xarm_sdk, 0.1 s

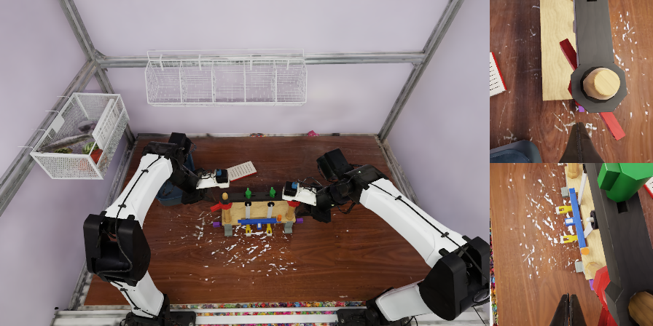R 262 -104 178, 8 52 -85, 99 -16 -1, 0. L 312 164 180, -1 -53 -85, -100 2 0, 0. Camera -121 63 886, 63 -1 -78, -1 -100 0
right.set_servo_cartesian([261.8, -104.5, 177.8, -179.5, -32.1, 80.3])
right.set_gripper_position(0)
left.set_servo_cartesian([312.2, 164.2, 179.8, -179.8, -32.1, -91.4])
left.set_gripper_position(0)

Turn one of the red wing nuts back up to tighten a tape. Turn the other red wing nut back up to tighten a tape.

right.set_servo_cartesian([266.0, -113.0, 178.0, -179.6, -31.6, 81.0])
left.set_servo_cartesian([307.4, 165.2, 181.0, -179.5, -32.1, -90.8])
